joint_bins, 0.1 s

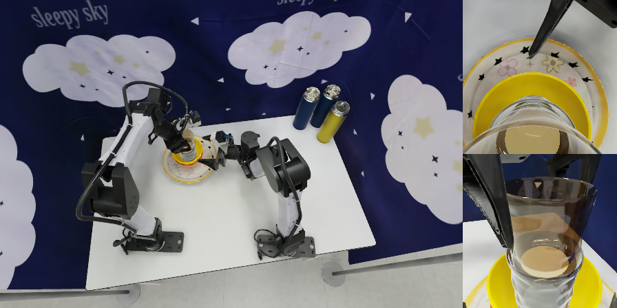R joints 25 115 40 68 -58 -5, 316 75 125, 12 99 -5, 99 -12 0, 92. L joints -4 92 78 -63 22 54, 330 144 159, 18 -38 -91, -87 -48 3, 71. Camera -135 -46 937, 47 2 -88, 4 -100 0

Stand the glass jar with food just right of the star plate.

132 130 132 126 132 128 255 128 128 128 128 128 128 126
